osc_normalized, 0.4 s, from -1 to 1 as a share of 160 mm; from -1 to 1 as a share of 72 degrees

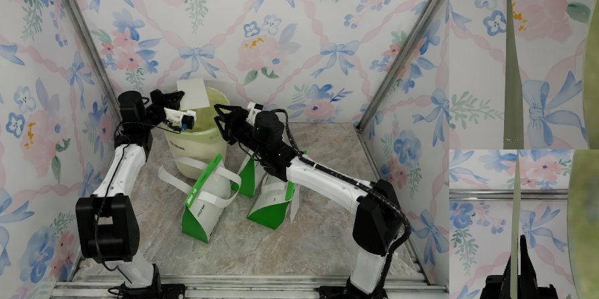R 427 109 379, 70 71 3, 1 2 -100, 46. L 500 231 389, 81 -58 0, 2 4 -100, 0. Camera -143 84 899, 64 1 -77, 1 -100 0

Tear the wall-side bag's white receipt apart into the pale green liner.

[0.002, 0.002, 0.002, 0.000, 0.000, 0.000, -0.01, 0.000, 0.001, -0.003, 0.001, -0.002, -0.001, 1.00]
